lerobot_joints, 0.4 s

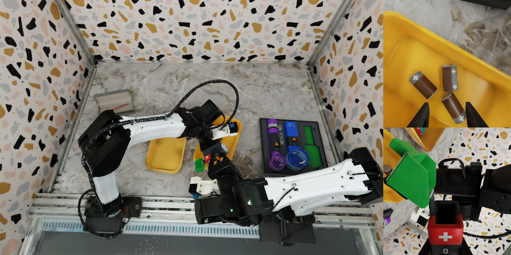R joints 100 74 56 -60 73 -40, 120 -57 242, 93 22 -28, 13 51 85, 27. L joints -54 107 72 -29 13 23, 232 -68 81, 8 -49 -87, -98 -18 0, 43. Camera -136 0 842, 50 3 -87, 3 -100 -2
{"right_j1.pos": 100.0, "right_j2.pos": 73.7, "right_j3.pos": 55.7, "right_j4.pos": -60.4, "right_j5.pos": 73.2, "right_j6.pos": -39.7, "right_grip.pos": 28, "left_j1.pos": -53.6, "left_j2.pos": 106.6, "left_j3.pos": 71.9, "left_j4.pos": -28.7, "left_j5.pos": 12.9, "left_j6.pos": 23.4, "left_grip.pos": 45}

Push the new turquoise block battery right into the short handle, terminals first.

{"right_j1.pos": 100.0, "right_j2.pos": 73.5, "right_j3.pos": 55.7, "right_j4.pos": -60.4, "right_j5.pos": 73.2, "right_j6.pos": -39.7, "right_grip.pos": 14, "left_j1.pos": -50.4, "left_j2.pos": 101.1, "left_j3.pos": 71.9, "left_j4.pos": -38.5, "left_j5.pos": 8.1, "left_j6.pos": 10.7, "left_grip.pos": 46}
